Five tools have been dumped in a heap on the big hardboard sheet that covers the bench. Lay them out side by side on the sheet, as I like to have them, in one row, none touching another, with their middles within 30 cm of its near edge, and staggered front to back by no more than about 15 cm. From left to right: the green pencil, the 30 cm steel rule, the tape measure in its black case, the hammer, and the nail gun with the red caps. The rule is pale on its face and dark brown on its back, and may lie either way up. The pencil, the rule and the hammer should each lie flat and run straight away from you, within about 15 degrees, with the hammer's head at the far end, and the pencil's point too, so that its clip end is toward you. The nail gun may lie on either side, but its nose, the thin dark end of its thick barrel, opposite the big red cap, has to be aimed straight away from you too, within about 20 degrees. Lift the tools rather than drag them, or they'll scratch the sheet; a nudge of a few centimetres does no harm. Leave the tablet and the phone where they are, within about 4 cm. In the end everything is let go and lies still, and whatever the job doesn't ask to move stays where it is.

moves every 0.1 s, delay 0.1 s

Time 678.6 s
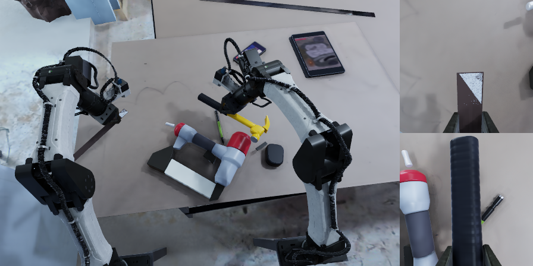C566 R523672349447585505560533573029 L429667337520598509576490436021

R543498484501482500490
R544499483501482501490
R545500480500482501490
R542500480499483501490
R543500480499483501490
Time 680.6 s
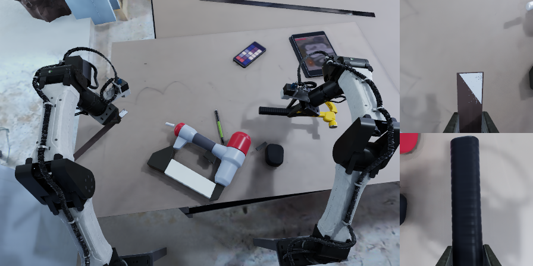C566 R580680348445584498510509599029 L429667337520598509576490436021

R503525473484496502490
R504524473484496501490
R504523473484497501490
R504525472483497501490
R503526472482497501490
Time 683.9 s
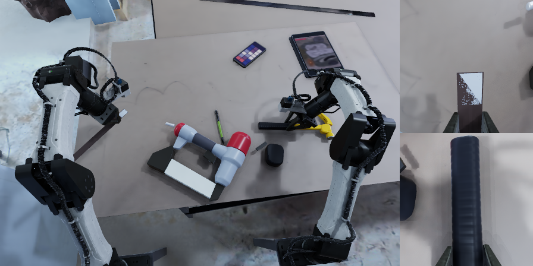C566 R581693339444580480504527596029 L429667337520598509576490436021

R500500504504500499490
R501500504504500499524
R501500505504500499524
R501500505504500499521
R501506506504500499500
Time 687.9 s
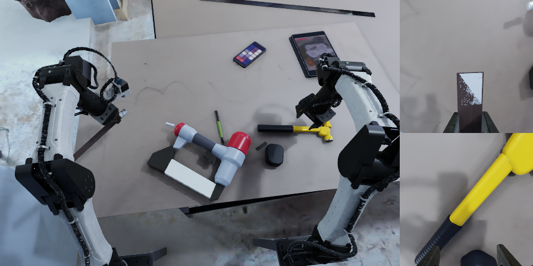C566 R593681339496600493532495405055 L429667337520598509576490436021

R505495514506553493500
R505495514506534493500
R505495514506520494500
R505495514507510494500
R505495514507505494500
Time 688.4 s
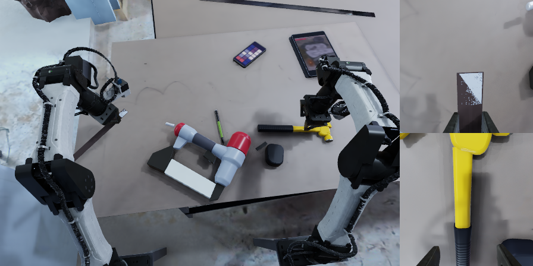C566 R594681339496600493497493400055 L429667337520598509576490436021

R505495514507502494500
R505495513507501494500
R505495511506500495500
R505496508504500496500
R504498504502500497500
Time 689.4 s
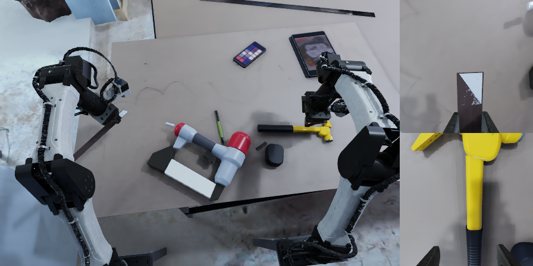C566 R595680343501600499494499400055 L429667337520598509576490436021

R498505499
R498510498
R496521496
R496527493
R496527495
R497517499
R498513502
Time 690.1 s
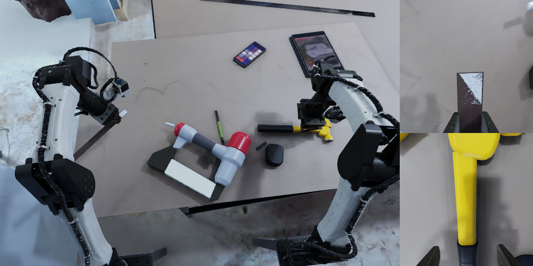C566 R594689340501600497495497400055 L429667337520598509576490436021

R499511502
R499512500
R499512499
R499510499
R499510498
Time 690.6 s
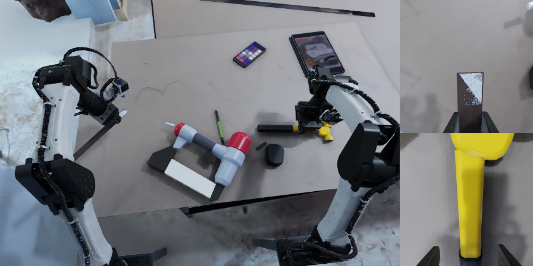C566 R594692341501600499495499400055 L429667337520598509576490436021

R499511498
R499512497
R499511497
R499510497
R499509496
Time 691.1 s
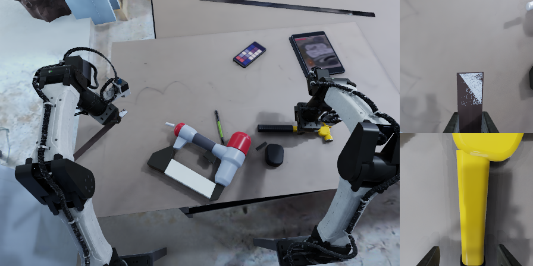C566 R594694341501600500495500400055 L429667337520598509576490436021

R498509495
R498508495
R499507495
R499507496
R499507495
R500507496
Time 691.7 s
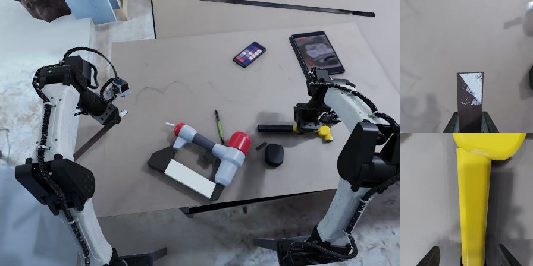C566 R594695341501600500495500400055 L429667337520598509576490436021

R499505497
R500504499
R500503499
R500503499
R500503499
R500503499
R500503499
R500503499
R500503499
R500503499
R500503499
R500503499499500501460
R500502499499500501460
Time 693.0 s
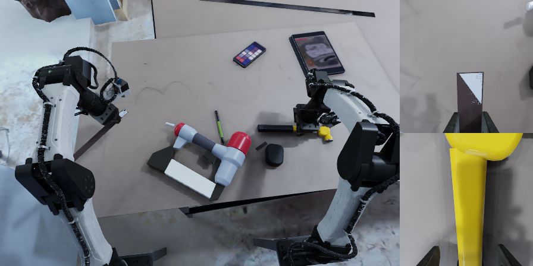C566 R594696340501600499495499400037 L429667337520598509576490436021

R499501500500500501463
R500500501500500500478
R500500501500500500478
R500500501500500500478
R500496501
R500492501
R500480501
R500468501
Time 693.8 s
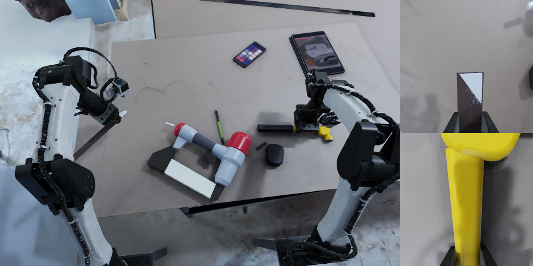C566 R594696340501600498495498400023 L429667337520598509576490436021

R500456501
R500446500
R500449499
R499456495
R499465493
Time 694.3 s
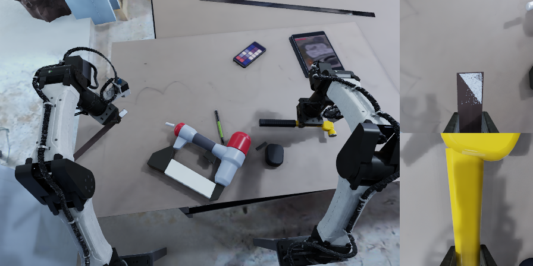C566 R594687342501600497495497400023 L429667337520598509576490436021

R499470493
R499472496
R500472498503500500490
R500472499504500500490
R500472500504500500490
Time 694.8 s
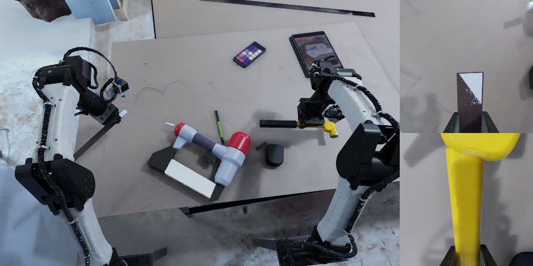C566 R594686340501600495495495400023 L429667337520598509576490436021

R500474500504500500490
R500476500504500500490
R500481500504500500490
R500488500
R499497501
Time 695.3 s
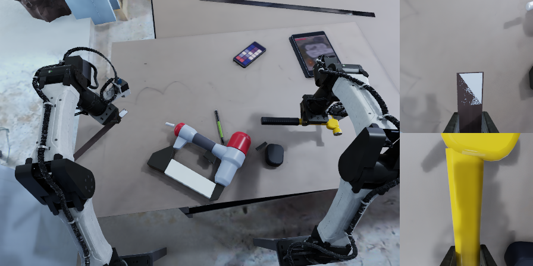C566 R594679340501600498495499400023 L429667337520598509576490436021

R499503502
R500504502
R500504502
R500504502
R500504502
R500504502
R500504502
R500504502
R500504502
R500503501500497500490
R500503500500494500490
R500503498500487500490
R500502495500481500490
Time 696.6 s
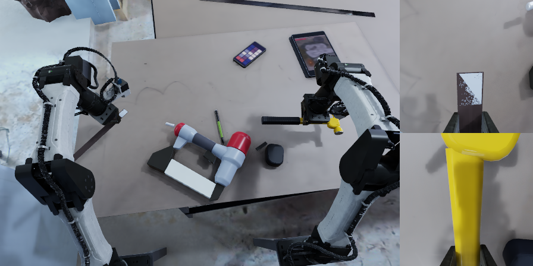C566 R593679340501600499498499400023 L429667337520598509576490436021

R499502493500476500490
R499501490499473500490
R499497490500471500490
R500493491502470500490
R500492490502470500490
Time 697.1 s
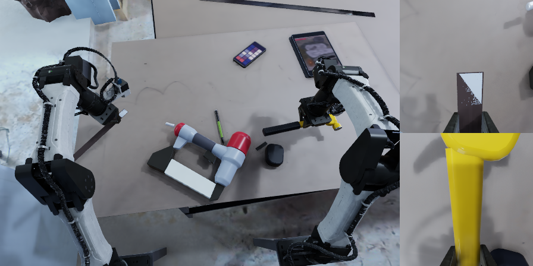C566 R593681338501600496527496404023 L429667337520598509576490436021

R500491490502469500490
R499492491502469500490
R499493491502469500490
R500494491502469500490
R500494491502469500490
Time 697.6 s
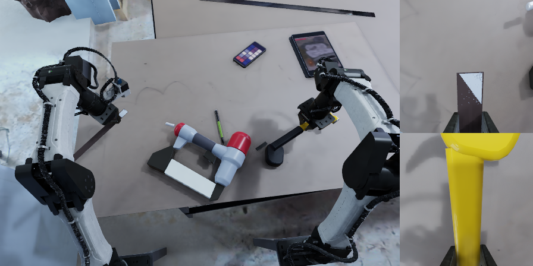C566 R592680334501600496561497421023 L429667337520598509576490436021

R500494491502469500490
R500495491502469500490
R500495490502469500490
R500495490502469500490
R500496491503469500490
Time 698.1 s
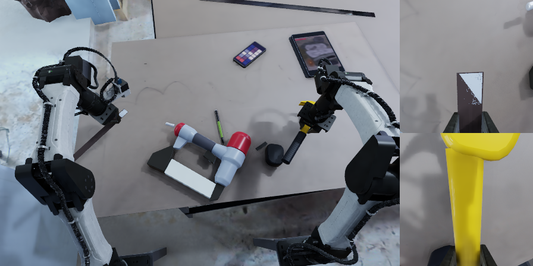C566 R592680331500600496585498447023 L429667337520598509576490436021

R500496492503469500490
R500498492503469500490
R500498492502469500490
R500500492502469500490
R500502492502470500490
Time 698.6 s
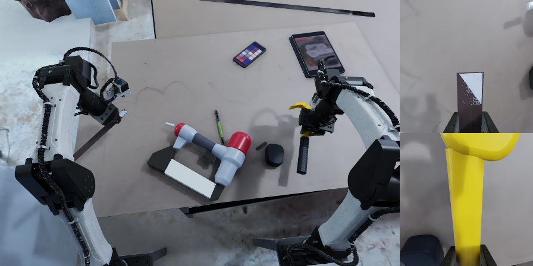C566 R591681328500600496598499480023 L429667337520598509576490436021

R500508491502470500490
R501512492503470500490
R501509495503477500490
R501508498503484499490
R501507501504489499490
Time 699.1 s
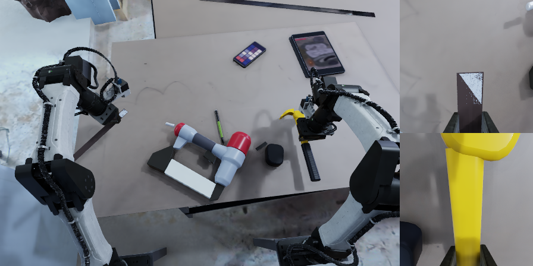C566 R590686325499600495600501506023 L429667337520598509576490436021

R501508500504492499490
R501508499503494499490
R501507499502495499490
R501505500503496499490
R501506500502497499490
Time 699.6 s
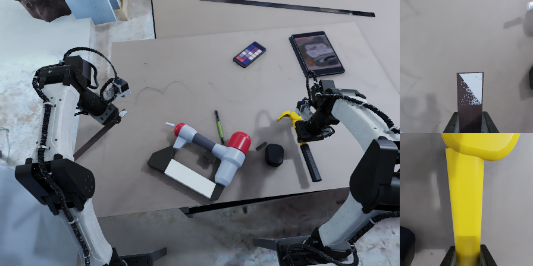C566 R590689325499600497599501511023 L429667337520598509576490436021

R501508498
R501506498
R501505498
R501504497
R501503497
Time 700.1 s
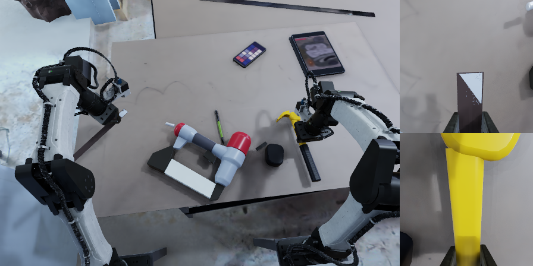C566 R591690325500600498599501512023 L429667337520598509576490436021

R501503497
R501503497
R501502497
hold
hold
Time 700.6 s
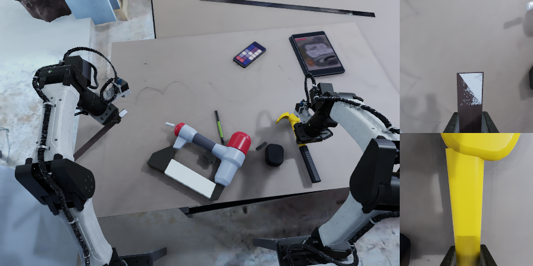C566 R590692324499600497599501513023 L429667337520598509576490436021

R501497501
R500497501
R500497501
hold
hold
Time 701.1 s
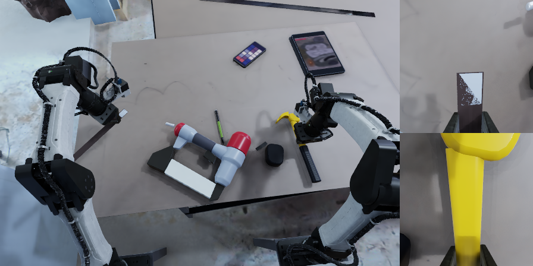C566 R590691325500600498599501514023 L429667337520598509576490436021

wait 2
R500502500
R500504500
R500509500
R500514500
R500515499
R500514500
R500511501
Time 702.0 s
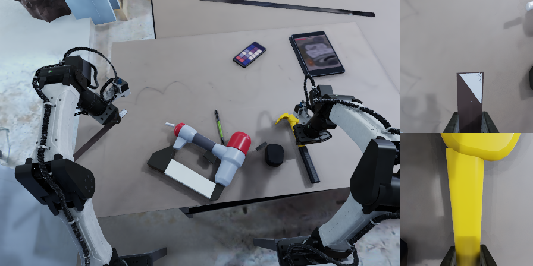C566 R590693324500600499599501514023 L429667337520598509576491436021

R500509501
R500509500499500500534
R500509499499500500534
R500509499498500500527
R500509498
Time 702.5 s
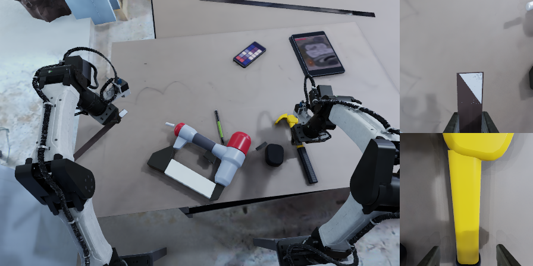C566 R590693325500600501599500514055 L429667337520598509576491436021

R500509497
R500508497
R500501497
R500494496
R497475495497497500500
R495457494497494500500
R487450493498486500510
R479451488499479500510
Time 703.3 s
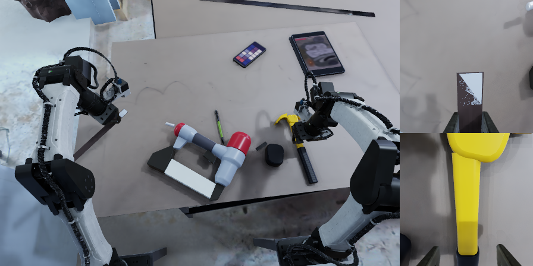C566 R590687326500600501598500517059 L429667337520598509576491436021

R474462481498474500511
R474471480497472500507
R476477482497472500507
R476480483497471500500
R476481484498471500505
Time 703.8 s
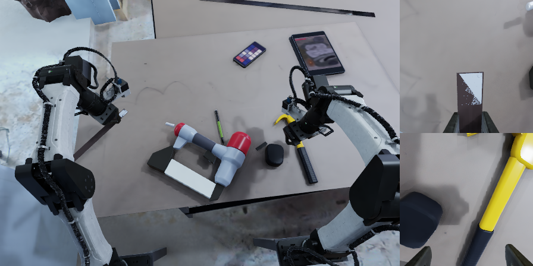C566 R580679322499600500587501549073 L429667337520598509576491436021

R476481484499471500500
R476482484499471500500
R476484483499471500500
R477486481498471500500
R478487480498471500500
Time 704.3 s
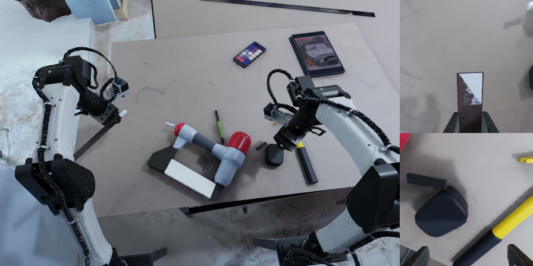C566 R568675319499600501562500579076 L429667337520598509576491436021

R478488479497471500500
R478489479497471499500
R478490479497471499500
R478490479497471499500
R479490479497471499500
